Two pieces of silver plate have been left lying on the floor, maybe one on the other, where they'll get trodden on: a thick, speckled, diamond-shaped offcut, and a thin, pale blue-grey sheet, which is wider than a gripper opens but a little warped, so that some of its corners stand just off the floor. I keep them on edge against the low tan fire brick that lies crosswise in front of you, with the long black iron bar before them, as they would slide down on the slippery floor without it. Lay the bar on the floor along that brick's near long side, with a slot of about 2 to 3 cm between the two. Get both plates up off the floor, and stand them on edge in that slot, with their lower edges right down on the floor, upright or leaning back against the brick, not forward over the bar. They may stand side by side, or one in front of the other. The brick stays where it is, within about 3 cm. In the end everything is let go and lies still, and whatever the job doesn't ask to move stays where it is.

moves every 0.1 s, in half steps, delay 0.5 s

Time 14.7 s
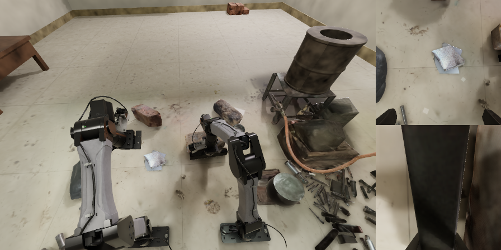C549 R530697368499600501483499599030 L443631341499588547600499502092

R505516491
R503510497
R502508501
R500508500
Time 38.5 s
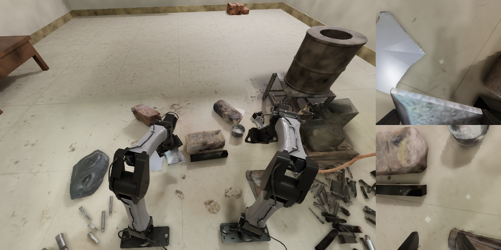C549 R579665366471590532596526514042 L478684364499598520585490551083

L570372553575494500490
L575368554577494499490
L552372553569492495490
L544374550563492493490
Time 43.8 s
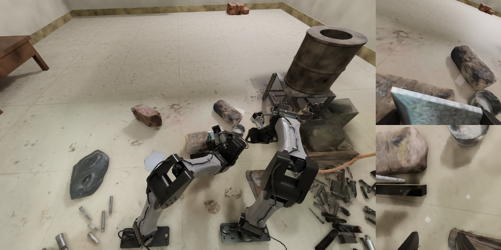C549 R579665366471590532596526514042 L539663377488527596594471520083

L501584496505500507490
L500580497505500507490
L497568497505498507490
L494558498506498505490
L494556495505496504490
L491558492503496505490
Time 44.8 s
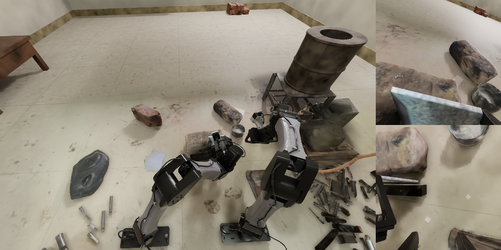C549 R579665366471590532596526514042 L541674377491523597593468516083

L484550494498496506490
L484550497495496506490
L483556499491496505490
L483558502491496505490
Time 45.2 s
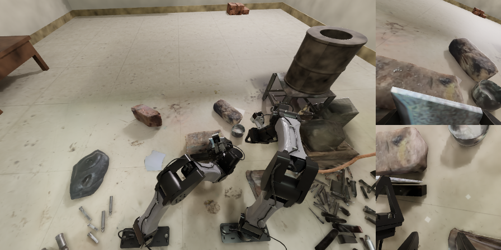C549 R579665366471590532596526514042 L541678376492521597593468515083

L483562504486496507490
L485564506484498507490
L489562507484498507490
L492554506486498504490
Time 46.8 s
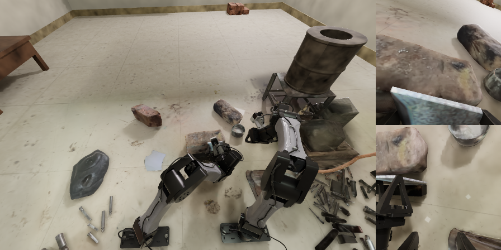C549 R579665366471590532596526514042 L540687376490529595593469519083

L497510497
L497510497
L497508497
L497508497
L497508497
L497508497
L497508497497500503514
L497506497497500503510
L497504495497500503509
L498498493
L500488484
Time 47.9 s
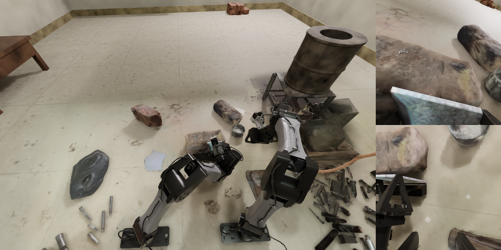C549 R579665366471590532596526514042 L540687377490529595593469519083

L502482473
L503472459
L502460447
L503446443495500496500
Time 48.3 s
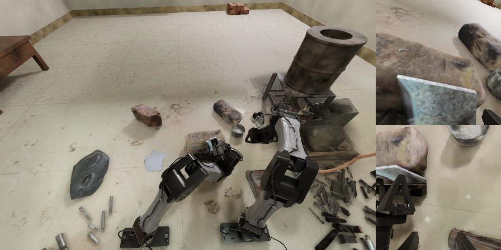C549 R579665366471590532596526514042 L540689377489529595593470520091

L502430447494500492500
L492422460489496491500
L486428467482496490500
L487434469478498489500
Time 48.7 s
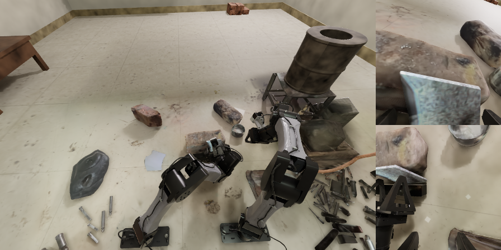C549 R579665366471590532596526514042 L539690375489531594594473520091

L493434468473500488500
L490432468470502486500
L490432465467502486500
L484432463463500485500
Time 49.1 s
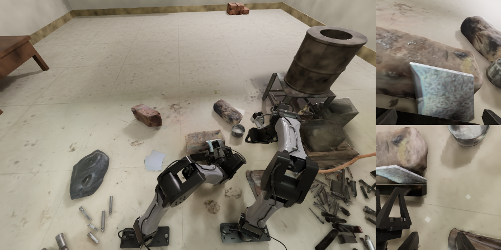C549 R579665366471590532596526514042 L539686369488536593594475522091

L478432464462498487500
L479444469471498489500
L480456473481500492500
L486466476489500494500
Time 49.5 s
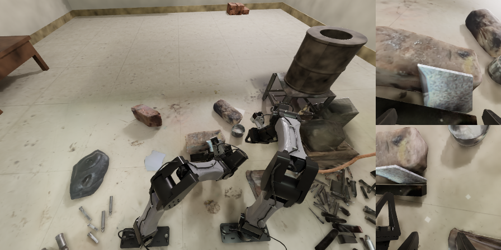C549 R579665366471590532596526514042 L538681366489547587594476525091

L491466482494500492500
L493460486498498490500
L496456489500498490500
L498456493502498491500
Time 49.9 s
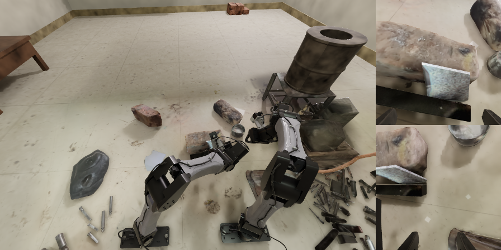C549 R579665366471590532596526514042 L537676364490560579593477529091

L501464496504500493500
L501482498
hold
L501508498
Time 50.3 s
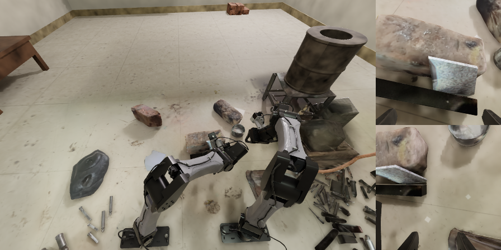C549 R579665366471590532596526514042 L536677362490564576593479530091

L501510498
L501508498
L501508498
L501508498
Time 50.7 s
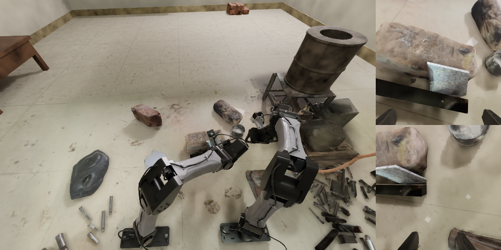C549 R579665366471590532596526514042 L535671362492563577592474531091

L501508498
L500508500
L500508500
L500508500
R471504494499506504500 L482512500491502508491
R442510488496510507500 L463516503483504514491
R419514482495514512500 L448520503475508521495
R405512486497516513500 L437518505471510523490
R408512492500518513500 L435512503471512523490
R411514494501522514500 L440506500469514521494
R413514495500522516494 L442500498469516519489
R412512497500524516494 L442496498469516516489
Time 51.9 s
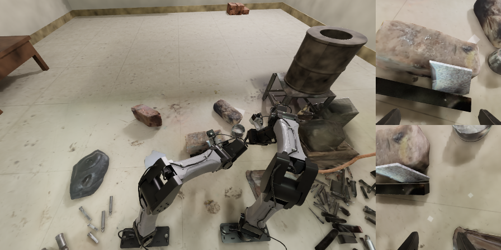C549 R575666364470591530595528511042 L534672362491566575593478531083

R412510500502524517500 L442490501471516513494
R410512498502524517500 L442486501471518510488
R412512497502524517500 L443484500471518507489
R413512498501524514500 L445484501469518506494
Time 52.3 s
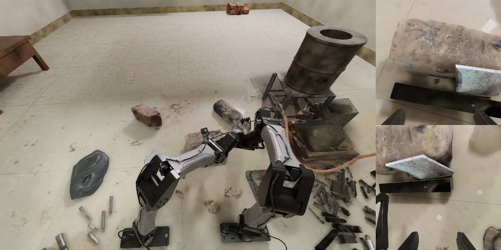C549 R560668360467590529594534504041 L524677363485575565595493530071

R415512499501526514500 L443484500469520503488
R415512502501526514500 L443488500469522500488
R418512502501528514500 L440492497467522499494
R417512504504528514494 L440492497467522496487
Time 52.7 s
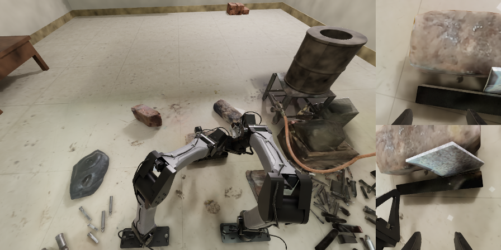C549 R545671357462588529591540496036 L514681364482583552597505526055

R417510504504528514494 L442490498468522494487
R418508505504528514500 L444494498468524492493
R417506506504528514500 L443500497468524489487
R417510506504530517500 L443506494467524486487
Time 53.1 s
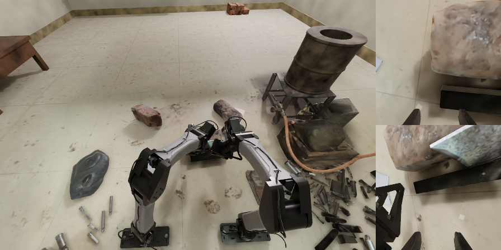C549 R530674353458586529588546489036 L503682365482590539598511519041

R415514505503530515500 L443512494466524485493
R414516507503530515500 L443518494467526480491
R413518508501528514500 L444522495467526478491
R413526508500528516500 L444526492468526476500
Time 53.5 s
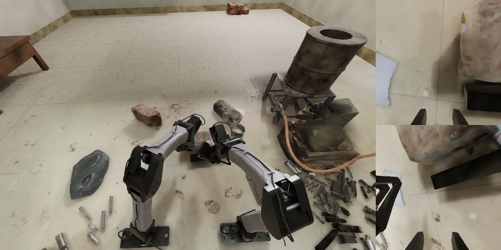C549 R516676350455584530584551481031 L492682366486595527599512511026

R414530507499530514500 L445524494470524473494
R412528505500530516500 L445522494474524468495
R412526505501530514500 L445520494476524467500
R411522507503528515500 L445520494479522462500
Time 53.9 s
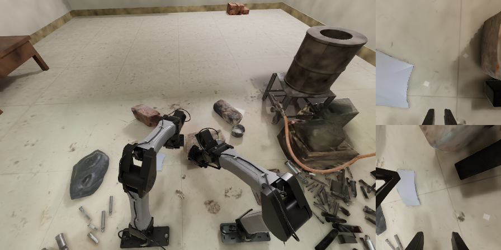C549 R502676347452581534578557474031 L481683367494599515600506503009

R409518510502528517500 L448520493482522459500
R408510514503528518500 L452518492485522459500
R411506520507528519500 L450518492489520454500
R421508520507524519500 L448518493493518452500
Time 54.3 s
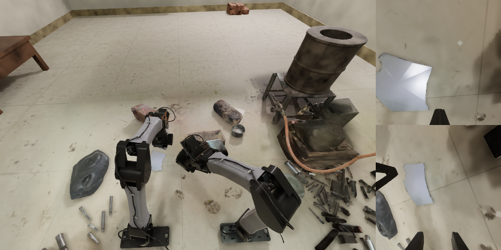C549 R488680344450579535572560465031 L468686369505600504600495496000

R438512521508522515500 L457514493493516455500
R457518524508518512500 L468516492496514458500
R468520526510514510500 L482516490498514462500
R475520524509510508500 L490516490498512465500
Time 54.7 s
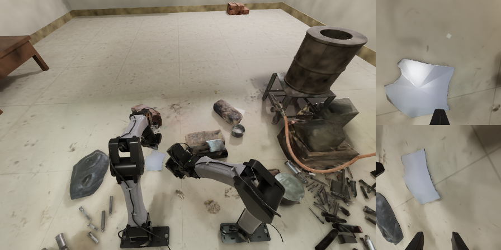C549 R476686341450579536566562457031 L456689370519598498598480491000

R481522520508508506500 L495512491497508469500
R486528514507506504500 L500514490498506475500
R490532512507506504500 L507514488497504479500
R494536511506506502500 L512516489495504481500
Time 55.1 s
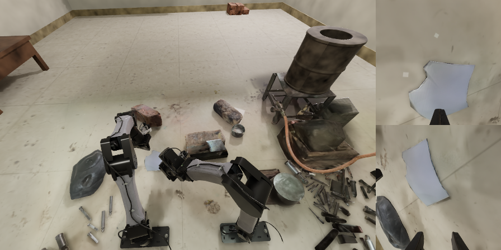C549 R469689341449577539560564453031 L445692371534594496593466488000

R498540509506506499500 L512520489495502481500
R499538507504506498500 L507524488494502482500
R499536507506506499500 L506526489494500482500
R499532507506506499500 L506524489494500485500
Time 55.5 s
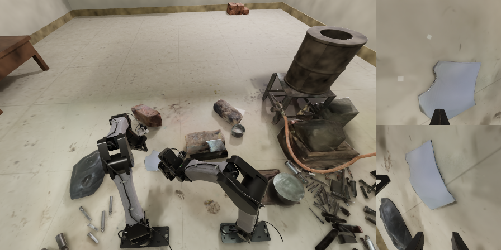C549 R467690343448574541557567453031 L441695371541591496590458484000

R499530507504506498500 L509520492494500485500
R499524507504506498500 L511514493496500486500
R499522507504504498500 L511512493496500486500
R499520507506504499500 L511512493496500486500
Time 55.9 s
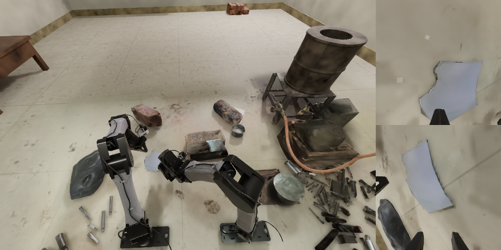C549 R466693343447574542557567453031 L441696371544590496588456483000

R499520507506504499500 L511512493496500486500
R502518504 L509508492496500489500
R500510503 L508502494496500492500
L507496495
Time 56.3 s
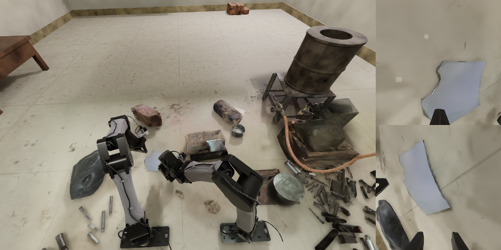C549 R466695343447574542557567453031 L440698371544590495588456483000

L505496494
L502498494
R501504496 L500498497
R501504496
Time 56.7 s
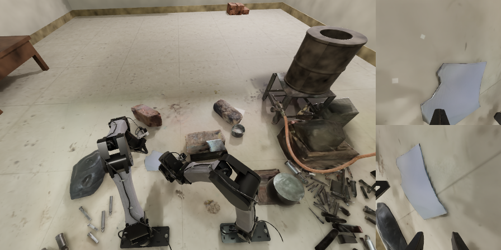C549 R467697344448574544557568453031 L441699370548588495586452483000

R503504497
hold
hold
hold
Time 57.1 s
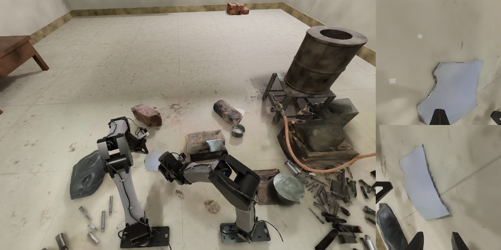C549 R466697344448573545556569454031 L442699370550586493585450484000

hold
hold
R499506502 L495510496
R496512505 L491518492
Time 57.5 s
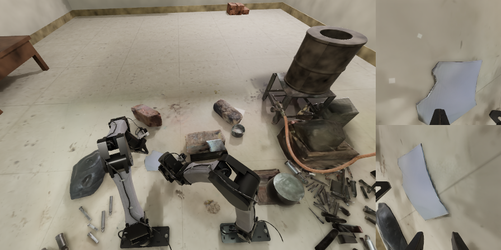C549 R466697344448573545556569453031 L442699370550586493585450484000

R495518506498498499500 L489526491502498501500
R491516508 L488534490
R490510510 L492538494
R485502511503496505500 L493534502
R485496511502496507500 L495528506506502502500
R485496511503496505500 L498528506
R485500508503496505500 L496532505
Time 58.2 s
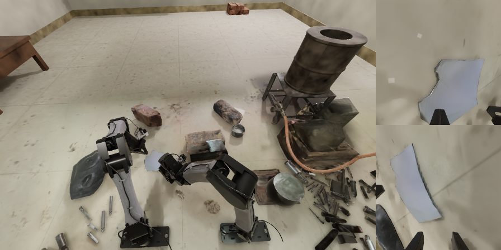C549 R467701343450575544557567452031 L441700369550586493585449485000

R485498506502496504500 L496530505
R485500508502496504500 L497524503
R488506508 L497520503
R489506507 L499516502
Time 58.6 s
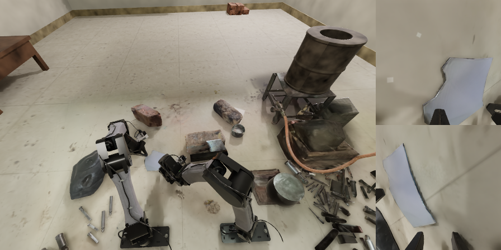C549 R466703344450575544558566452031 L441703368551586493585449485000

R492506504 L499516502
R494506501 L499516502
R496506502 L497512503
R496506499 L496506505
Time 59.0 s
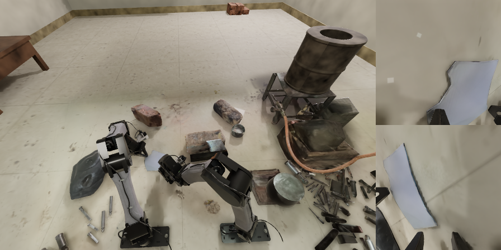C549 R465704345449574544557568453031 L440705368551586493585449485000

R497506497 L497506503
R501506496 L497506503
R504506495 L497506503
R504506495 L497506503
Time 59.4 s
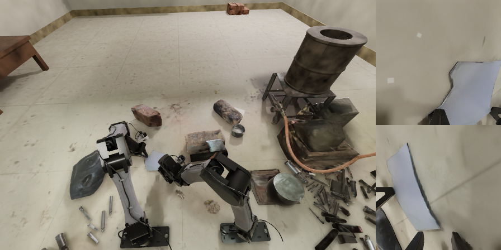C549 R464704345448572545556569454030 L441706368551586493585449485000

R504506495 L497506503
R504506495 L497506503
R504506495 L497506503
R504506495 L497506503
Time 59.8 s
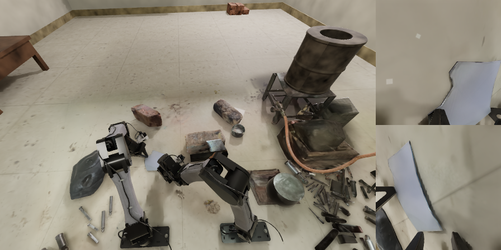C549 R463704346447572545556569454030 L441706368552585494584448485000

R504506495 L497506503
R500506500 L497506503
R495506506 L497506503
R492506509 L497506503
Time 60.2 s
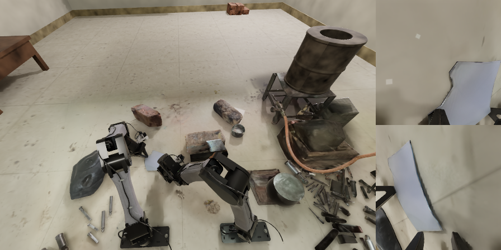C549 R463704346447572545556569455030 L441706368552585494584448485000

R493508512 L497506503
R496510515 L497506503
R496510517 L497506503
R501510514 L497506503
R505510509 L497506503
R505510509 L497506503
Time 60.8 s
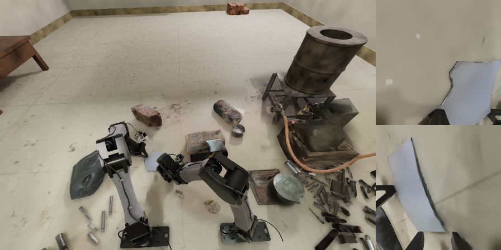C549 R462704346447573543557569455030 L441706368552585494584448485000

R505510509 L497506503
R505510509 L497506503
R505510509 L497506503
R505510509 L497506503
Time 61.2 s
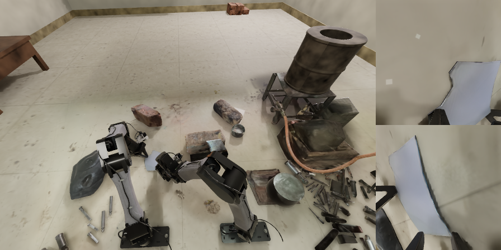C549 R460704347447573543557568455030 L441706368552585494584448485000

R505510509 L497506503501502506500
R505510509 L497506503
R505510509 L497506503
R505510509 L497506503
R505510509 L497506503
R507510511 L497506503501502506500
R504506511 L497506503
R500502513 L497506503
R499498514 L497506503501502506500
R496492515 L497506503
R494484516505504504500 L497506503
R493476518508504506500 L497506503
R492466519510504510500 L497504503
R491456521511504512500 L497504503501502506500
R488444521514504514500 L497504503
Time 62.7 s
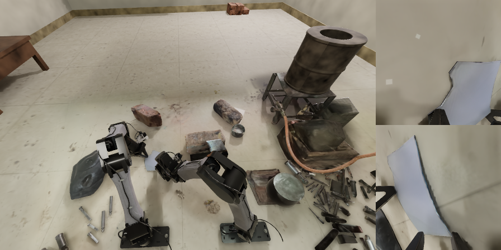C549 R460704347448574542558567454030 L441706368552585494584448485000

R485432524516504518500 L497504503
R480420527519504521500 L497504503
R477406531522504523500 L497502503
R472396537522504526500 L497500503
R467386540524504528500 L497498503
R459380546524504528500 L497496503
R454374550524504528500 L497496503
R451370553525504529500 L497494503
R451374553527504530500 L497494503
R451376553527504533500 L497494503501502506500
R451376553529504534500 L497494503501502506500
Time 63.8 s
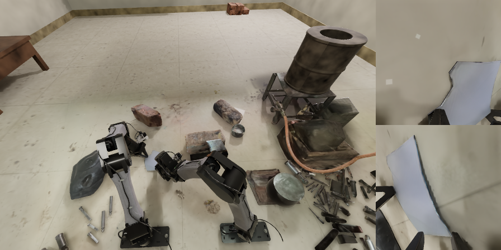C549 R460704347448575541559566454030 L441706368552585494584448485000

R447374555529504534500 L497494503501502506500
R447374555530504536500 L497494503501502506500
R447376555530504536500 L497494503501502506500
R447376555532504537500 L497494503501502506500
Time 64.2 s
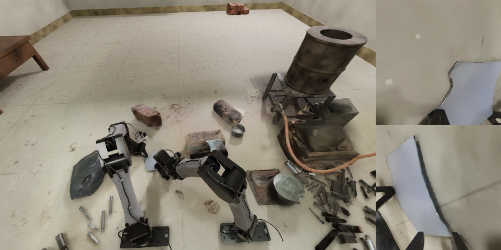C549 R460703347450577539561563452030 L441706368552585494584448485000

R447376555532504537500 L497494503501502506500
R447376555532504537500 L496494502
R444374558530504536500 L495492503
R443374556529504537500 L494492501
